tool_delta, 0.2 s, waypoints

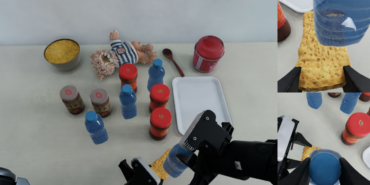R 106 456 140, -50 78 37, 61 1 80, 33. L 50 626 125, 61 58 54, 66 0 -75, 45. Camera 702, 0 84 55, 100 0 0

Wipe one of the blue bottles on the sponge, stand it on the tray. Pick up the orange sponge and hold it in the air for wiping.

R522514526498496501467 L499499500500500500455
